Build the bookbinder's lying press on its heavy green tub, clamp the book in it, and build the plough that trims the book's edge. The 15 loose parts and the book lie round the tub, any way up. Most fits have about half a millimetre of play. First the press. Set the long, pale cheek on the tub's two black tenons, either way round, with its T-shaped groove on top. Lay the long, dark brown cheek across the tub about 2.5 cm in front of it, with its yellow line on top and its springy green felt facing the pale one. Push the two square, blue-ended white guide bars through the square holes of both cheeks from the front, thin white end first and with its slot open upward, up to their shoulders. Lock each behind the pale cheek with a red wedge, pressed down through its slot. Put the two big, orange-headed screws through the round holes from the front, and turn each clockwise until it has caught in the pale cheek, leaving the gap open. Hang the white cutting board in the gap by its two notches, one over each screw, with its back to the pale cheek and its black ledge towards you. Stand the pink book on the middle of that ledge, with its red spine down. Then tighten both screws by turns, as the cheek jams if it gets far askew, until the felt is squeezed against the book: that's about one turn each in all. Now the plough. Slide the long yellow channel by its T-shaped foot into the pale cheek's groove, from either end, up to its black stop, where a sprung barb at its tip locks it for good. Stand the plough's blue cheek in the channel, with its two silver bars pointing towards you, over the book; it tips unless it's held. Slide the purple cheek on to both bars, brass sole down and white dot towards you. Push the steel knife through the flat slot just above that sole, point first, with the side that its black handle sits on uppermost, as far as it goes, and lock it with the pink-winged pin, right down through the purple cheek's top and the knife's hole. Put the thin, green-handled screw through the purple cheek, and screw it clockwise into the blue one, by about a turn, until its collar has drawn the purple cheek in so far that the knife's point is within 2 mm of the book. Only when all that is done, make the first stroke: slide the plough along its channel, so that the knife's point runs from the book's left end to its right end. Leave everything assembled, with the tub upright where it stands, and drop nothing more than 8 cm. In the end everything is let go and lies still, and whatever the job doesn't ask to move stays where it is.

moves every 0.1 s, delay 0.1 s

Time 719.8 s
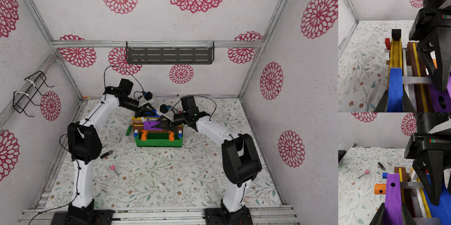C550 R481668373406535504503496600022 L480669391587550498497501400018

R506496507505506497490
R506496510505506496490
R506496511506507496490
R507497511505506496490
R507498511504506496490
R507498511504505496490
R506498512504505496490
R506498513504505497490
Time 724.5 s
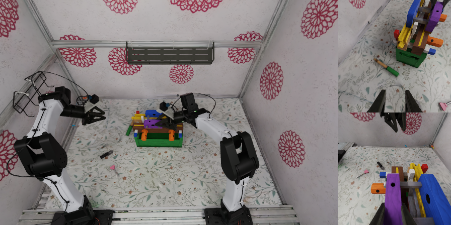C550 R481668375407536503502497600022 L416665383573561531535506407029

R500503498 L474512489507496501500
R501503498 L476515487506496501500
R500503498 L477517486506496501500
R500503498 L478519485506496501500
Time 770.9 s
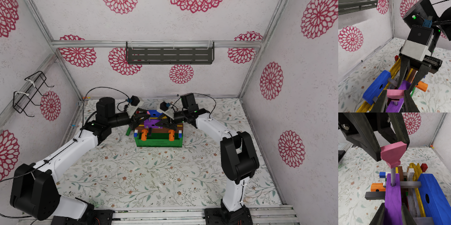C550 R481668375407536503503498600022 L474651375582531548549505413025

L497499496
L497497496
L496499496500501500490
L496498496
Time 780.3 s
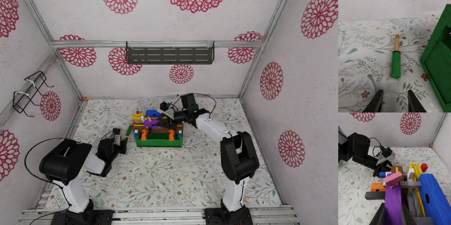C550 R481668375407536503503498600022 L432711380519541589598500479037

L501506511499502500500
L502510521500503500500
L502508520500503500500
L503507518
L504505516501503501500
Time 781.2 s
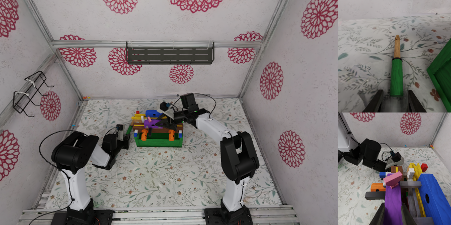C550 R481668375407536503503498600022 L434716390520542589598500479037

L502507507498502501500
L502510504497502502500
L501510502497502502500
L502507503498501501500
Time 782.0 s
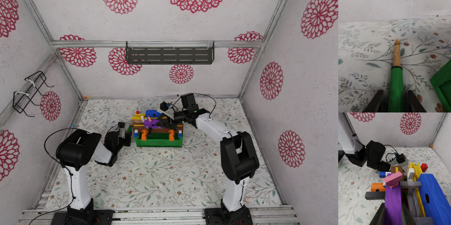C550 R481668375407536503503498600022 L435717395520540589598500479037

L500504499
L500504499
L500504499
L500505499
L500505498
L500504498
L500502499
hold
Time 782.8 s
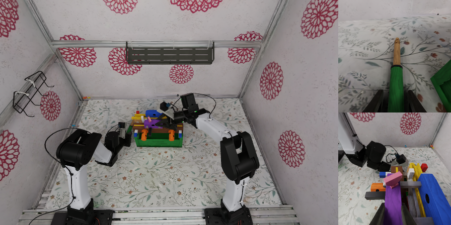C550 R481668375407536503503498600022 L435717395520541589598500479037

hold
hold
hold
L500499500500500500463
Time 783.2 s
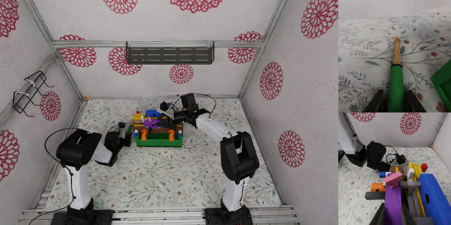C550 R481668375407536503503498600022 L435718394520542589598500478037

L500499500500500500463
L500499500500500500481
L500499500501500500481
L500499500501500500481
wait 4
L496484501501498500490
L492469502501496501490
L481452506501491504490
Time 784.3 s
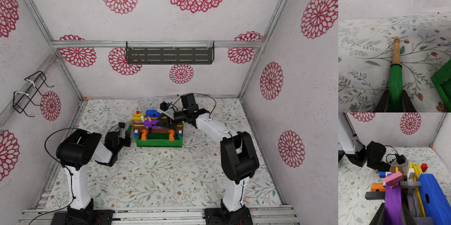C550 R481668375407536503503498600022 L435717394519542589598500479019

L471438509502487507490
L462439509501481509490
L455447506498477511490
L449458498495475513490
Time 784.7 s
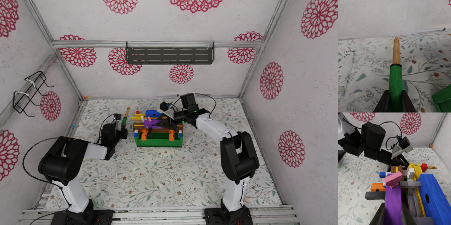C550 R481668375407536503503498600022 L429698398507538592599506490019

L446463493494474513490
L445463487494473514490
L446460484496472514490
L447456480497472514490
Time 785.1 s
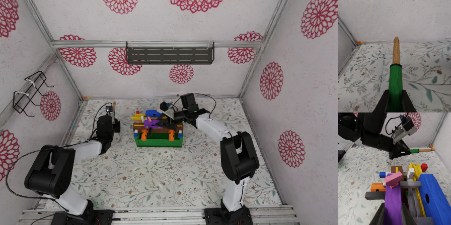C550 R481668375407536503503498600022 L416686397481540590597518513019

L448453476498472513490
L454446471499473513490
L460440468500474512490
L467434464503475511490
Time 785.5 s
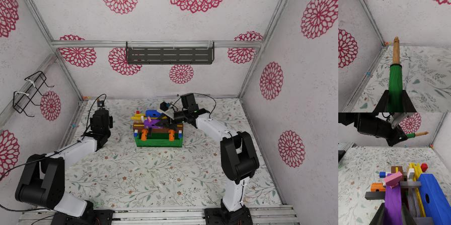C550 R481668375407536503503498600022 L404673392455536581588531535020

L472431461504475510490
L482430458506479507490
L488429458508481505490
L497430458510486503490
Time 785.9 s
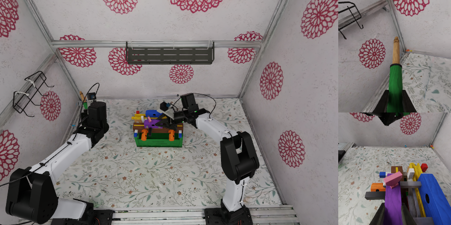C550 R481668375407536503503498600022 L399652384437527573577536553020

L504431459511489501490
L513435462513494498490
L518437464514498495490
L523441465514503492490
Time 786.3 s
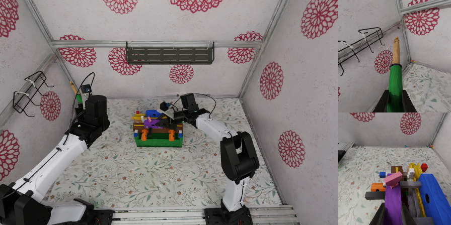C550 R481668375407536503503498600022 L405631376433517572574529561020

L526442466515505490490
L531450466514509487490
L534457466513511486490
L535475471509511487490
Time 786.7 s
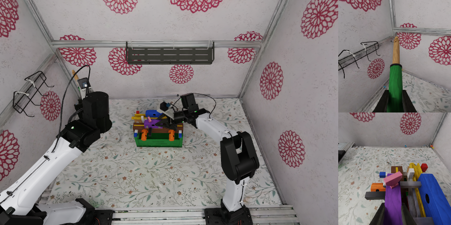C550 R481668375407536503503498600022 L418613368444511582582511555020

L533489476505510489490
L531498481502510490490
L530508484500509492490
L530514485498508493490
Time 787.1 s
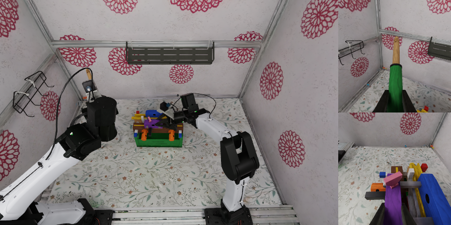C550 R481668375407536503503498600022 L433609362458511590591498542020

L531521487496508495490
L522519490496506497490
L520520489496506497490
L521523488495507497490
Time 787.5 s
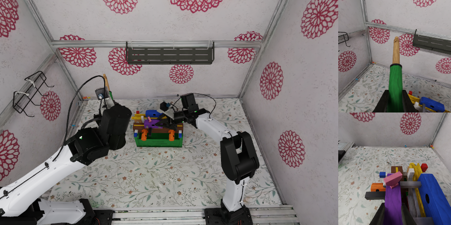C550 R481668375407536503503498600022 L444614359469515594595494532020

L527531487493509497490
L522530491493507499490
L521533490493506500490
L521535487493506500490
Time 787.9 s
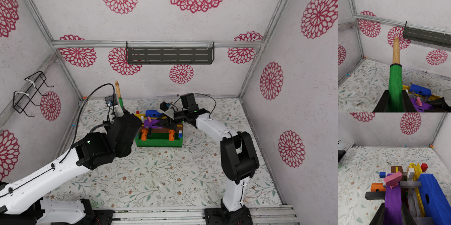C550 R481668375407536503503498600022 L453620356478520596597492524020

L524538484492506500490
L517532488493504500490
L514533487493504501490
L512536485493504501490
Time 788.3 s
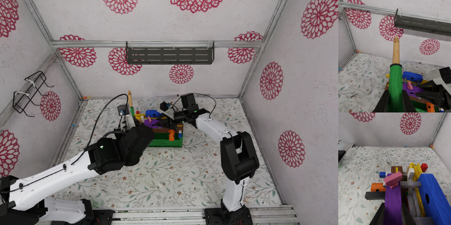C550 R481668375407536503503498600022 L462629352485525596598493517020

L515540482492505502490
L510532487494503502490
L508533487494502503490
L507535484494502503490
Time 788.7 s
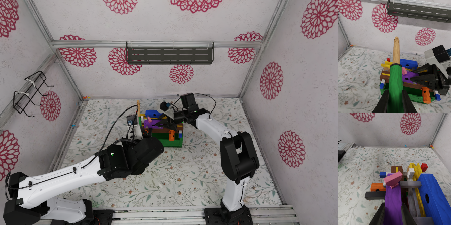C550 R481668375407536503503498600022 L468639348491530595599494511020

L510540480493504503490
L510544479492504504490
L507544479492503505490
L503534484494502504490
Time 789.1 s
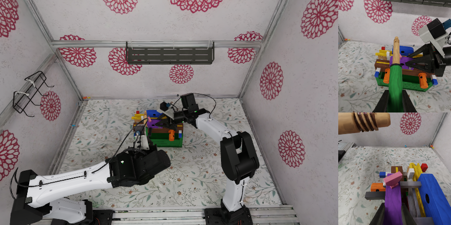C550 R481668375407536503503498600022 L474650342496535594600497506020

L499530486495501505490
L496527488495501504490
L498525489496501504490
L499525490496501503490
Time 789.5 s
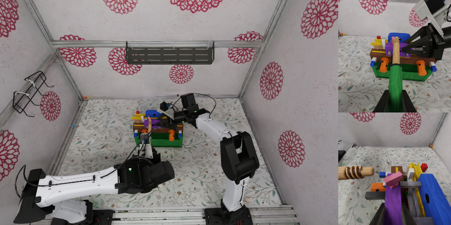C550 R481668375407536503503498600022 L477658337498539592600499502020

L500523492496501503490
L500523492496501502490
L499522494497502504490
L499523495497503506490
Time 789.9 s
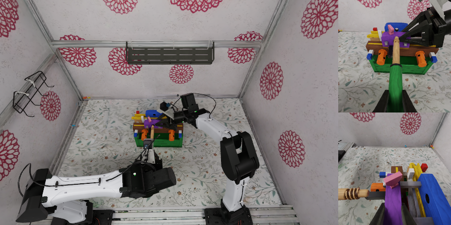C550 R481668375407536503503498600022 L479665335500542591600501500020

L496520500497502506490
L495517504497501505490
L493514506498500505490
L493511506498500504490
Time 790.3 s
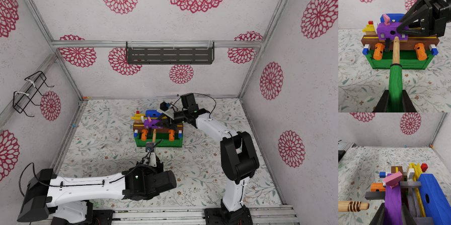C550 R481668375407536503503498600022 L480670334502544590600503497020

L492505510500499504490
L491499513501499504490
L491498510501498504490
L492499506501499504490
